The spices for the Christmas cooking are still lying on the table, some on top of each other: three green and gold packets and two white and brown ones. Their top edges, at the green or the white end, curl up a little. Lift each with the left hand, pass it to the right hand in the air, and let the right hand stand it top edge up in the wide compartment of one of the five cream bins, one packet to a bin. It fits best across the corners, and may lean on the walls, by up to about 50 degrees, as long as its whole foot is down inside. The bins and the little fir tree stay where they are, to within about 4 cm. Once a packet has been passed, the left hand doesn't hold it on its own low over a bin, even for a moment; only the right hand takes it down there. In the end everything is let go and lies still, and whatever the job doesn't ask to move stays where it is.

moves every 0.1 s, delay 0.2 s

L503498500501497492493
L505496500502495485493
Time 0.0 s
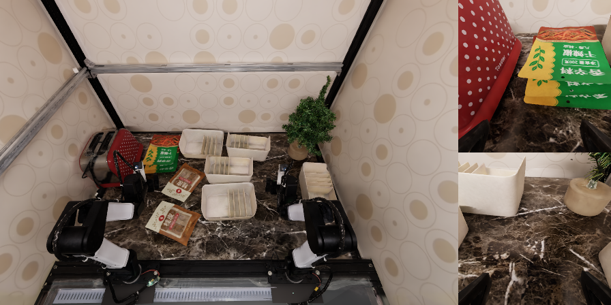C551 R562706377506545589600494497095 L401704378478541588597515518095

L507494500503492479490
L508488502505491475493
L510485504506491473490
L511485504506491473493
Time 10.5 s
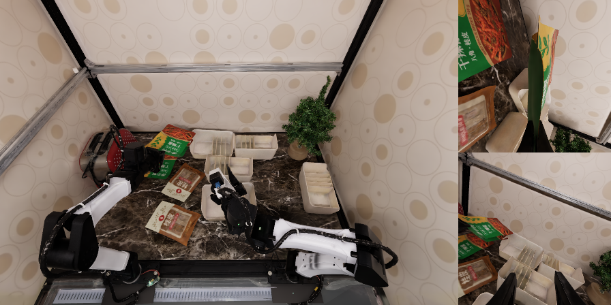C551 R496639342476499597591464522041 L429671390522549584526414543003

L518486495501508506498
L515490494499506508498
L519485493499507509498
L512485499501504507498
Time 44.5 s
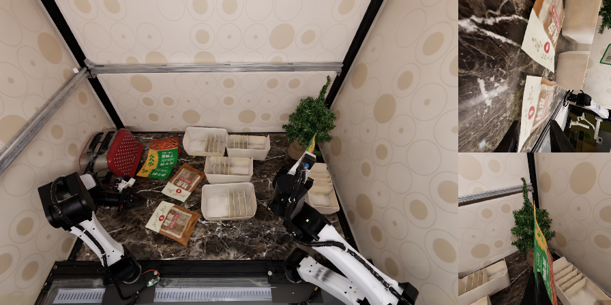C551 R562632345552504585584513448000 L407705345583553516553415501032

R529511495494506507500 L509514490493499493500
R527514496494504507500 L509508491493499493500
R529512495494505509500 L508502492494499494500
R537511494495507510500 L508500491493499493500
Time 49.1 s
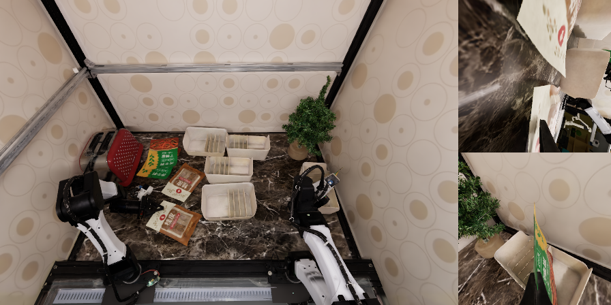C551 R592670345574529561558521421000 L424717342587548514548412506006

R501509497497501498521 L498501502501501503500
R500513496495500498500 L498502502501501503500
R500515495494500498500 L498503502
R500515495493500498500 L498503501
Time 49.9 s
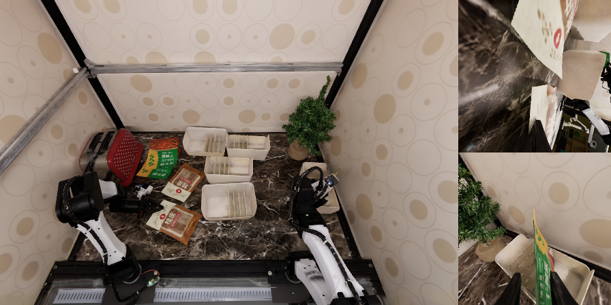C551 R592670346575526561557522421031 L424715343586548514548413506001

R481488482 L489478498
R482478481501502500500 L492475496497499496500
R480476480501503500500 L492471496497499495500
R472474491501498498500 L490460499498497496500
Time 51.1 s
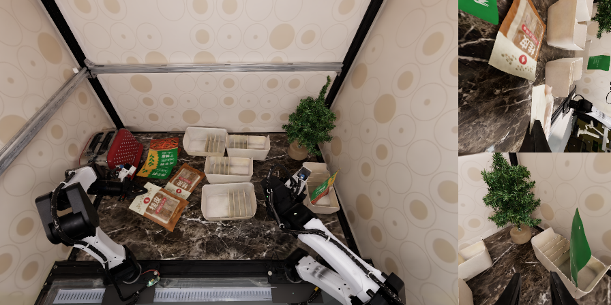C551 R565658347560521577577510437031 L412688351577559523561421496000

R463470524503485496500 L498454512500491500500
R471474520503488499500 L500461509500492499500
R469475518504487499500 L504462509500493499500
R464475517504485498500 L508464508499492500500
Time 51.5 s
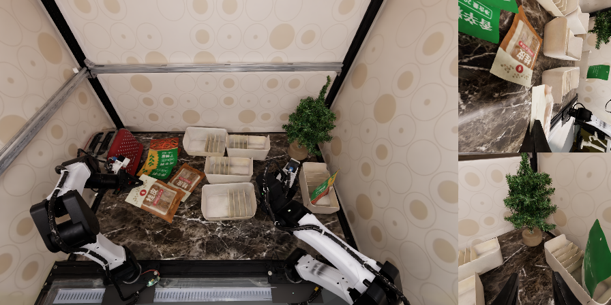C551 R557654352553518583584504446036 L410678355572562531566425498000

R458474518504483498500 L508460511501492501500
R454473517504482498500 L511456514503492503500
R452472513504482498500 L514456516504491503500
R455474510504484498500 L515463515503492502500
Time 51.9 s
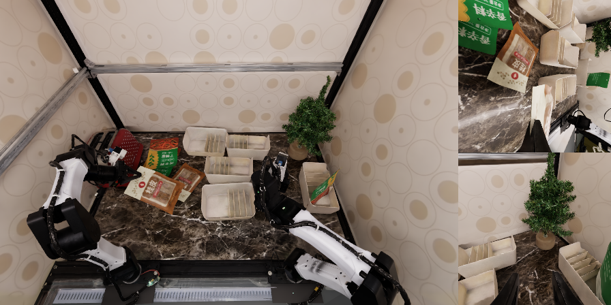C551 R548650357542515589590500457036 L412668358566566536570429500000

R454476506504484499500 L520466515502492502500
R454477503504485499500 L523467516502491503500
R455478501504486499500 L524470516503492503500
R455480497505487500500 L527471515504491503500
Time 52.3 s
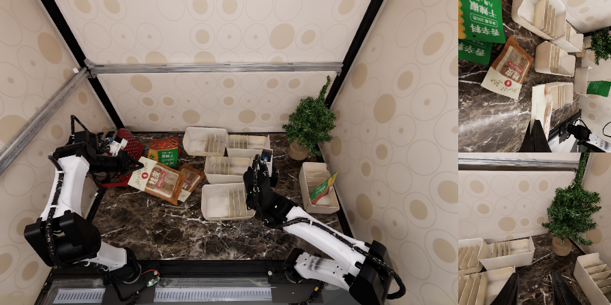C551 R534646359529512595596495472036 L417658362559569542575434502000

R455481493505487500500 L530472516504491503500
R456482491505488500500 L532473517504491503500
R458482488505490501500 L534473518504491503500
R459483485505492502500 L533475519504490503500
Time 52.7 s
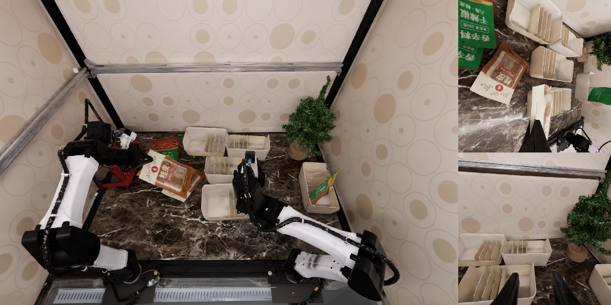C551 R520644357515510598599491486036 L428651364553572545579439504000

R459484482505492502500 L534476519504491503500
R472485488504495503500 L522483518503492501500
R473485488504496503500 L522487520502491502500
R471485486504496503500 L526489520501492502500
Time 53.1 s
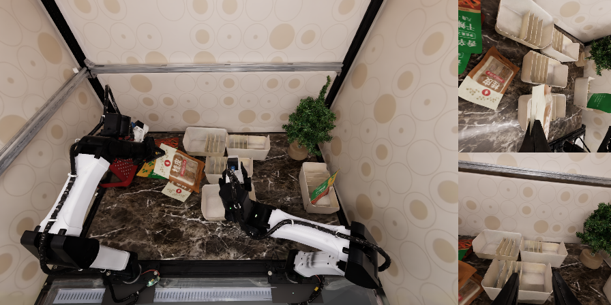C551 R507643351504507600599487497036 L441644366547573550583444505000

R462486480504493502500 L534485520501492503500
R470488485503495503500 L528488516501494502500
R471488486503495503500 L525489515501493502500
R469486485503495503500 L526491515500492503500
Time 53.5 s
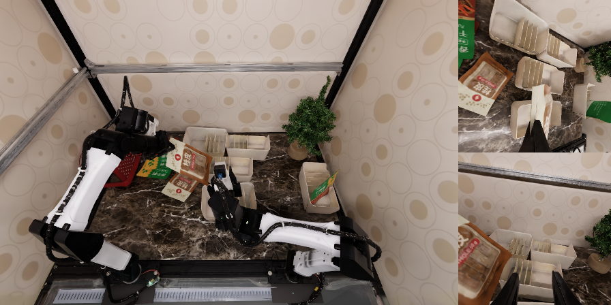C551 R497643345497505600599485504036 L451640370542574553585447507000

R462487481503493503500 L531489517500492504500
R468489485503494503500 L528492514500494503500
R472489490503495503500 L513499510499495502500
R476488494503496504500 L500503506498495501500
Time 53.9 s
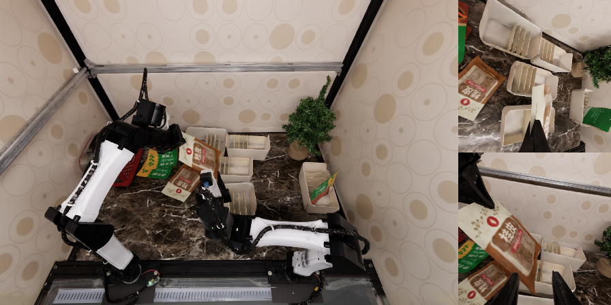C551 R487642340491503600598483510036 L462636373537574557586450509000

R475487495502496504500 L497502505498497500500
R477488495502496504500 L500501506
R483489497501497504500 L502500507
R488490503501498504500 L502501507
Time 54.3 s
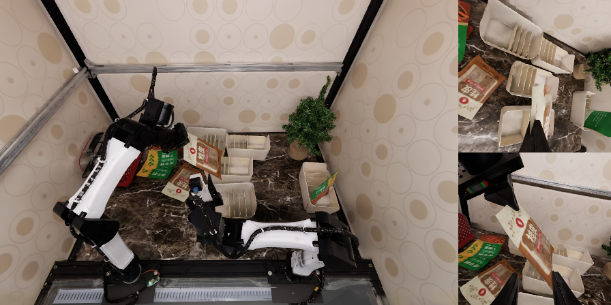C551 R480642337487501599597481513036 L463636373533575557587452512000

R491490507501498504500 L502502506
R491491510501498504500 L500501504
R490491511501498504500 L500499503
R490491512501498504500 L500498502
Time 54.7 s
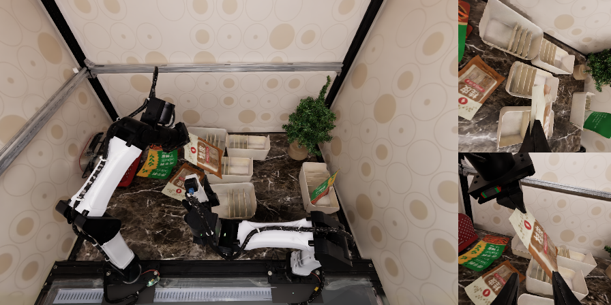C551 R478641337486501599597481514036 L464636374533576556587452513000

R489491512501497504500 L501498501
R490491509501496504500
R491491507501496504500
R491491504501497504500
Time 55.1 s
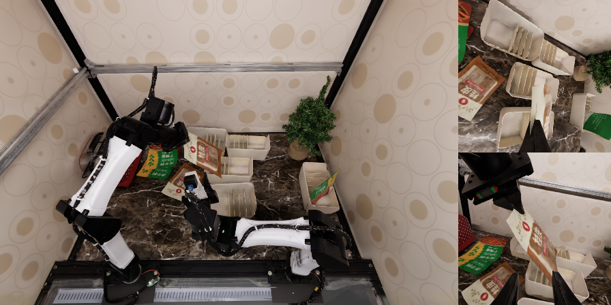C551 R477641340487501599597481513036 L463636375533576557587452514000

R492491504501497504500
R492492504500497504500
R493492504500497504500
R494493503500498503500
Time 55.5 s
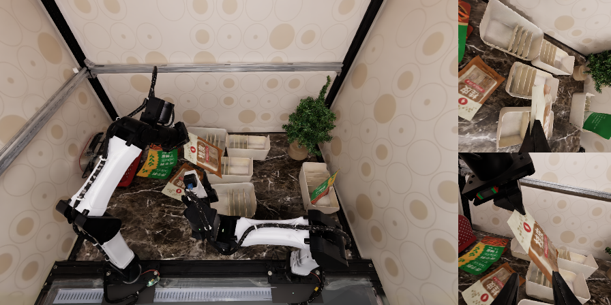C551 R477641340486500599597482514036 L463636375533576556587452514000

R496498501
R497501500
R499502500
hold
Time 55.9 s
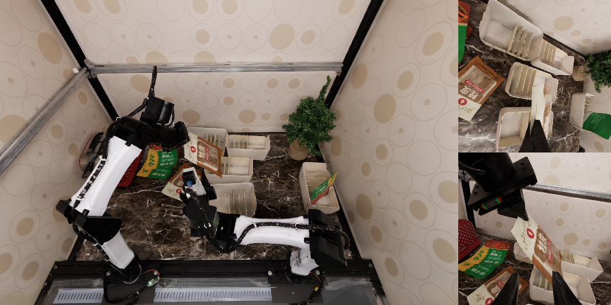C551 R475639341484500599598484515036 L463636375533575557586452514000

hold
hold
hold
hold
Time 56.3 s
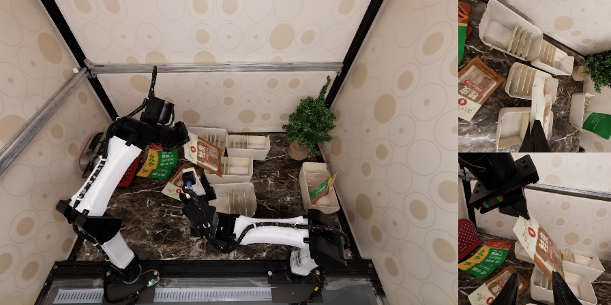C551 R475639341484500599598484516036 L463636375533575557586452514000

R497500506501501492500
R493500511502502484500
R490500515502502477500
R488502515502502473500
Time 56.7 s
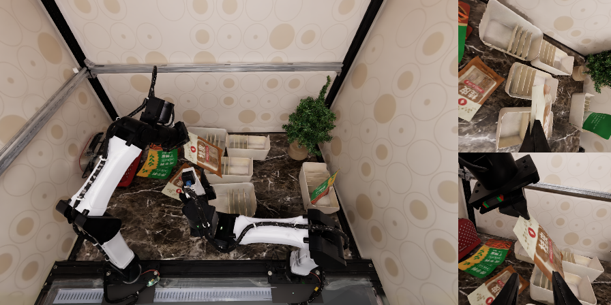C551 R474639342485500599597483515036 L463636375533575557586452514000

R488503515502502471500
R488504515503502471500
R491504519502501477495
R493504523501500483495
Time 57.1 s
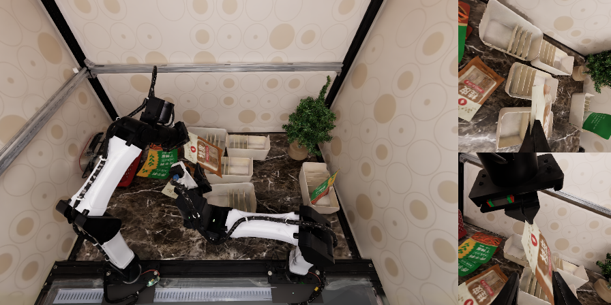C551 R471638347488501599592462512036 L463636375533575557586452514000

R495501526501500489488
R495500527501499494490
R494502519501498496487
R495502511500498497492
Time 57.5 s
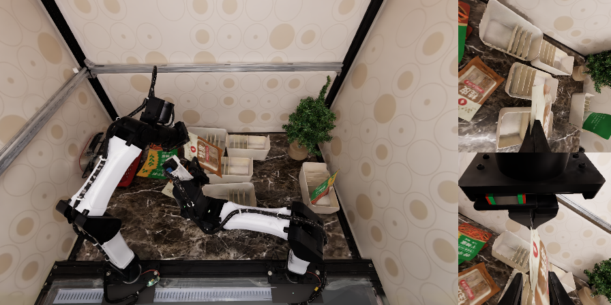C551 R469639355490502600585448509025 L463636375533575557586452514000

R495501503500498498481
R496499500500498498485
R496501499500498498494
R496501499
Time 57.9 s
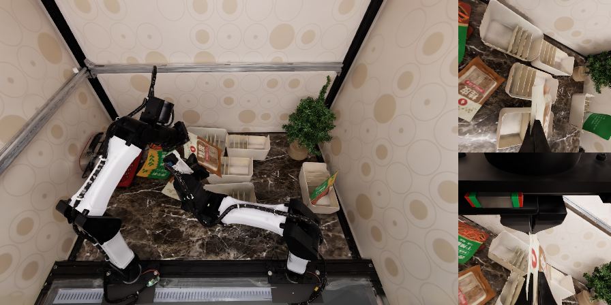C551 R469639359490502600584446509004 L463636375533575557586452514000

R496501499
R496501499
R496501499 L501500499500500500525
R497501500 L501500499500500500525
R498500500 L501501499500500500518
R501498500
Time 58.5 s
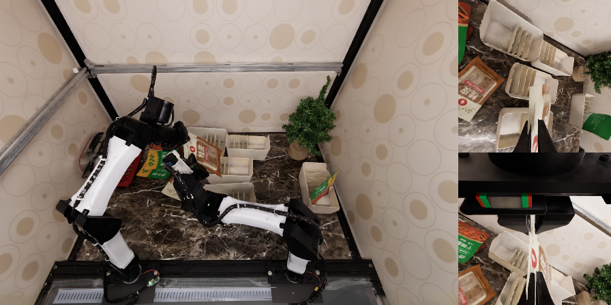C551 R468640359489503599583445511003 L463636375533575557586451514016

R502498500
R502498500
R502498500 L494490491500500500507
R502498500 L489479482500500500507
R502498500 L487476479
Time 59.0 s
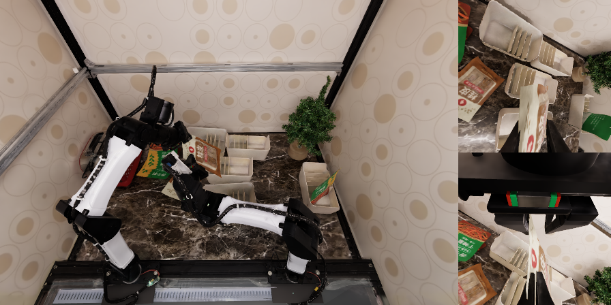C551 R468640359488503599582444511003 L463636376533575557586451514026

R502498500 L480480479499500499500
L473489481496499497500
L468503490495499494500
L467516498494499492500
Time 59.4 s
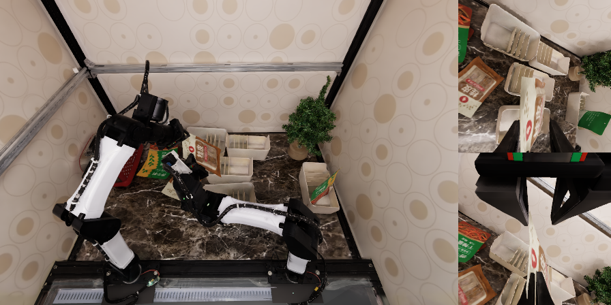C551 R468639359488503599583445511003 L461630372535574558585449514031

L473527504494500491500
R499501515499497505498 L479529510496502489500
R498503529497494509498 L483528513498502488500
R497503538495491512498 L484522512500503488500
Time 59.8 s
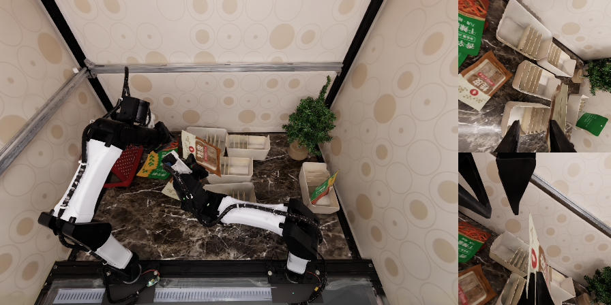C551 R468639359488503599583445511003 L449637373536576553580445524031

R495504543494489514498 L485519507502502488500
R490505542493487515498 L486519503503502488500
R486507538493486515498 L487520499503502488500
R485508538493485515498 L488521496504502489500
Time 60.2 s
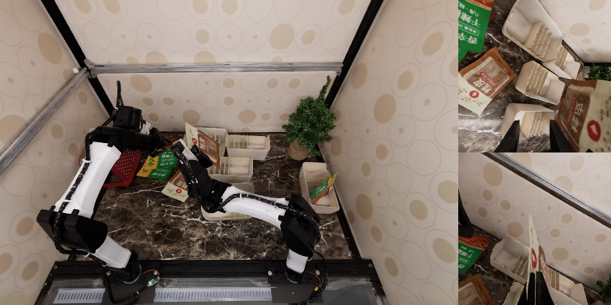C551 R470640372484504599587454516003 L441649377543575550573439530031

R486508538493484515498 L489523494505502489500
R487506537493485515498 L491522491505502490500
R487504537493485516498 L492522488506502491500
R486503536493485516498 L492522486507502491500
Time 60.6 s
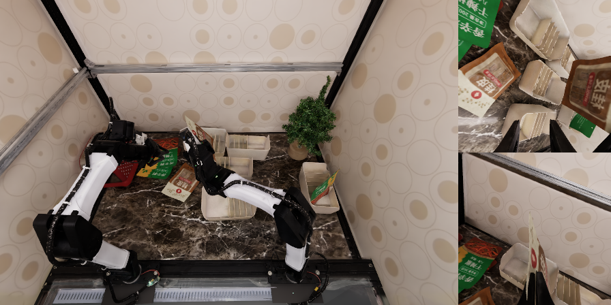C551 R469642386473508596590467528003 L435661376550572549565432533031

R486503536493485516498 L492524484506501491500
R487504537493486516498 L491525483506501491500
R488505537493486516498 L492525484507501491500
R488505536493486516498 L492526483507501492500
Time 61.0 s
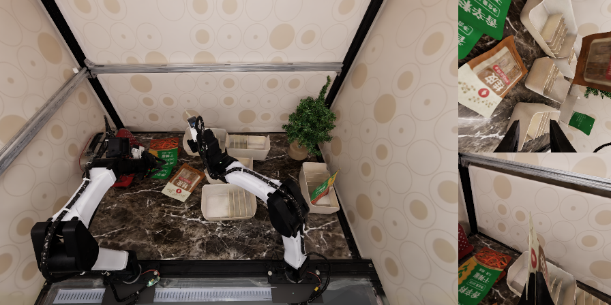C551 R468643400461508592590482539003 L431672370554567550559427534031

R488504536493485516498 L492526483507501492500
R489503537492485516498 L492526484507501492500
R489503536492485516498 L492525485507501492500
R490504537492485516498 L492527484507501492500
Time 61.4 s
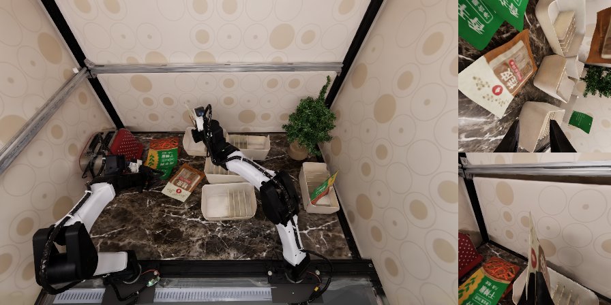C551 R467645414451507587587497549003 L427684364558562552551422536031

R490506537492485515498 L492527484507502492500
R490507535492486514498 L493525485507502493500
R491508520493489510498 L496523489506503494500
R492508506494492506498 L499522492505503495500
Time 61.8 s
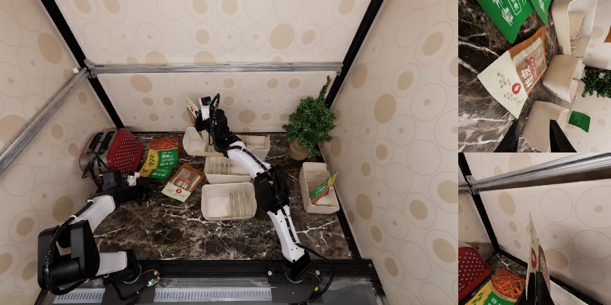C551 R465645428441502581580513558003 L423696358561557555544418536031

R493506497495495503498 L501519494504503496500
R493500496497496503498 L501515495504502497500
R494499497498497502498 L502511497504502498500
R495499498 L502509498503502498500
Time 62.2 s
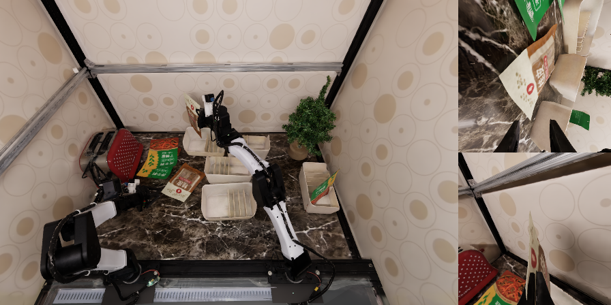C551 R465647433436503577576520562003 L422704356563553556540415535031

R496500499 L503509498502502498500
R497504500 L503510497501502498500
R497506500 L504510496
R498504500 L504511496
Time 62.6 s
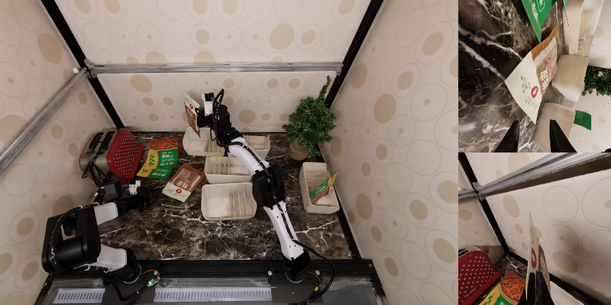C551 R465646432435502576574522563003 L422707356564551558540414532031

L504508496
L504506495
R501498500 L504503495
R501498500 L504503494499502498500
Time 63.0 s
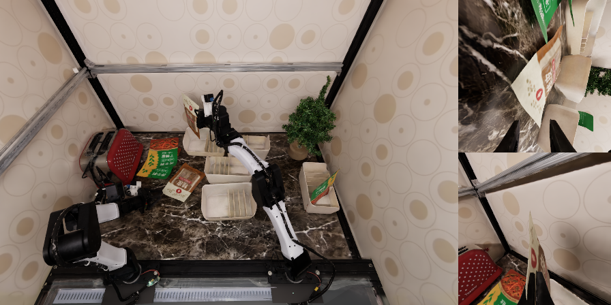C551 R464648432434504575574522563003 L422709357563551558540414531031

R501498500 L505504493499502497500
R501498500 L505504493498502497500
R501498500 L504503494498502498500
R501498500 L502501497
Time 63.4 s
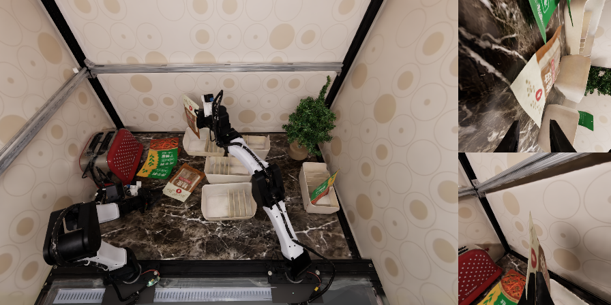C551 R464648432434504575574522563003 L422709356564550558540414530031

L501501498
R501498500 L501501498
hold
hold
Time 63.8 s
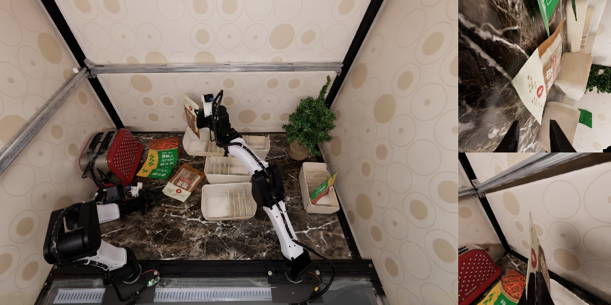C551 R464648432434504575574522563003 L423710355565550557539413531031

hold
hold
hold
R502500501503504501498 L500502504502499501500
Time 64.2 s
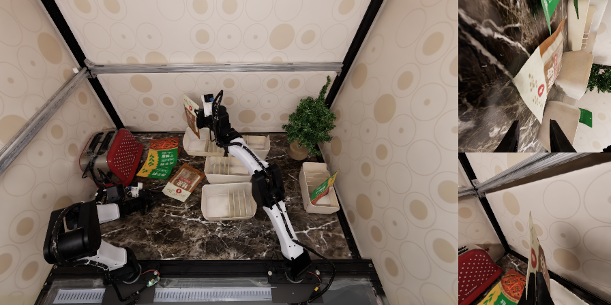C551 R464648432434504575574522563003 L423710355566550556539414531031

R504501502505506502498 L501506507504498501500
R503512501504506502498 L503511507503498501500
R503518499504505501498 L504515506501497500500
R503519498504503502498 L506512508
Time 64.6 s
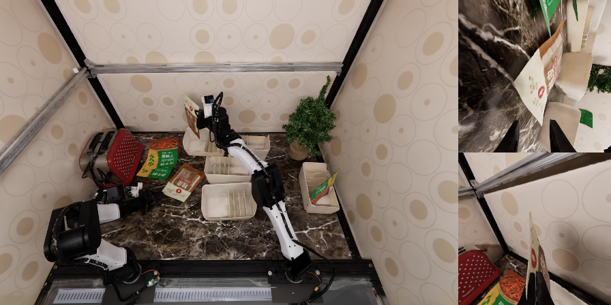C551 R464650433436503577575522562003 L423711355565549557539413530031

R503517498504502502498 L507509510501497501500
R503515498504502503498 L510505514501497502500
R503516499504501504498 L511502516501497502500
R505522501501501505498 L512501518501496501500
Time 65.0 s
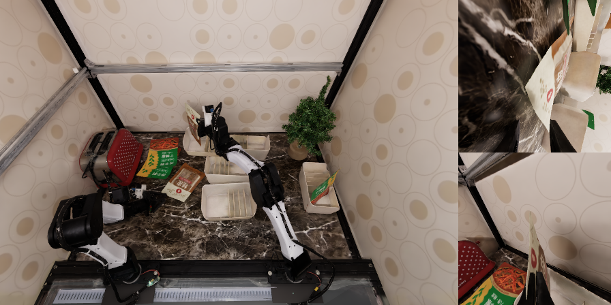C551 R464662432437504578577522560003 L426716356566549556538413531031

R507527503499501506498 L512500520501496501500
R512533508497501507498 L513500520501497501500
R515541511495501507498 L515500519500498502500
R516541512494501505498 L508500514500497502495
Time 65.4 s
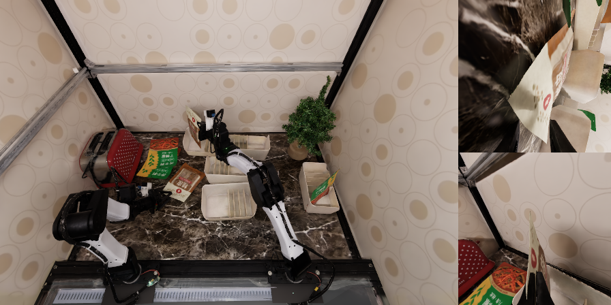C551 R465667432437501578576524561003 L431716359567549556539413530031

R516537511494501504498 L502501510500496502495
R512526508496500503498 L497500508500496501470
R507518504497500502498 L498499508501497501473
R504514501498499501530 L498499507501497501489
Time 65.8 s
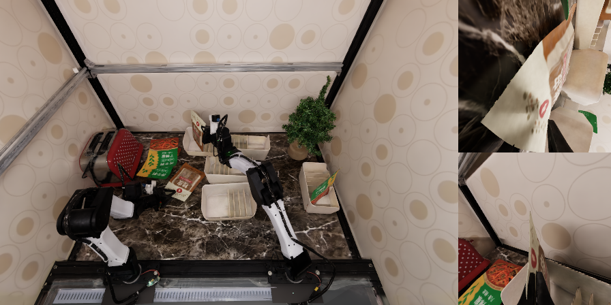C551 R469676435439502579576531558003 L435717361567550555539413531019

R503514501498500501530 L497503504499497502500
R503515501498500500521 L498504503499497501500
R503518501497500499500 L498504503499497502500
R503520501496500499500 L498504502499498502498
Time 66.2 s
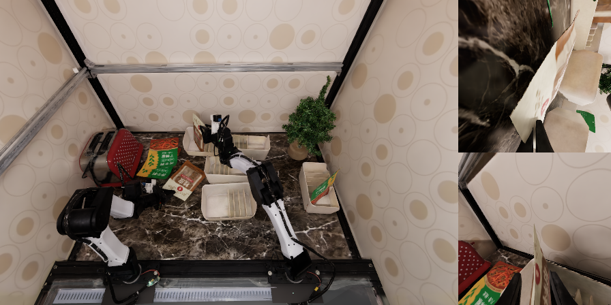C551 R469675435439499579575532558031 L435715363568548556538412529003

R503521501496500499500 L497504501499498502498
R503520501496500499500 L497504501
R503516502497500499500 L494493496
R502510501 L491482492
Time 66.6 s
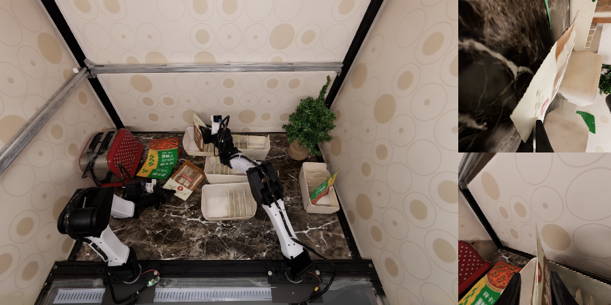C551 R470677435439500579575533558032 L435715363567548556538412529003

R510499489 L489473488
R517492477 L489468485
R517484477 L493476486
R517454475507500502500 L496476486499503498500
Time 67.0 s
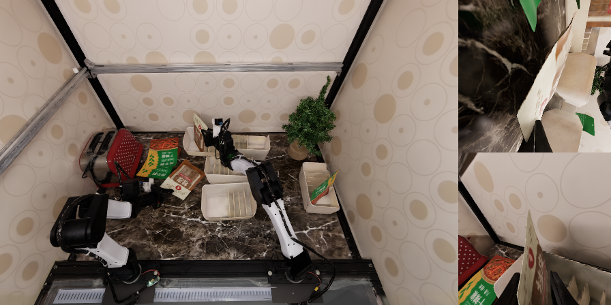C551 R472685434439505579576534556032 L433711362564550558540414531001

R517435472512501503500 L498471487501504497500
R514437472512501503500 L499471488502505497500
R509442468513501501500 L496463490504505497500
R504450465513502498500 L492455492506506496500
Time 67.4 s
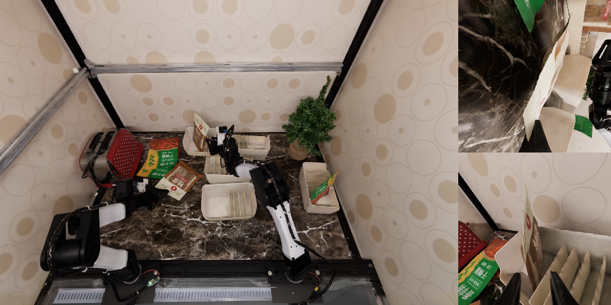C551 R477688424439511579576535554032 L430706359561554558540416536000

R503458458513503495500 L489447492508507496500
R499459467512502496500 L495454492508508495500
R498455466513503495500 L501454492508509495500
R502456465514504495500 L504452492508509494500
